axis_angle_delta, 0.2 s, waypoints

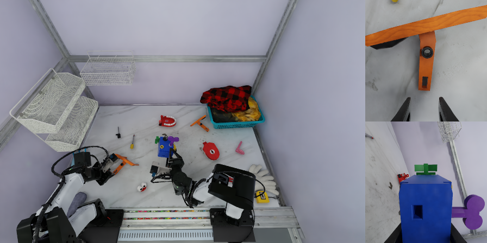R 255 -16 171, 96 29 -2, 11 -30 95, 47. L 205 307 51, 39 -23 -89, -65 -75 -9, 34. Camera -105 -70 883, 62 -1 -79, -1 -100 1

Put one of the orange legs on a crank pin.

right rotation: -0.94 0.35 0.02 0.1; gripper: 0.0
left position: 0.0 0.0 0.0; rotation: -0.54 -0.76 -0.38 13.5; gripper: 3.5
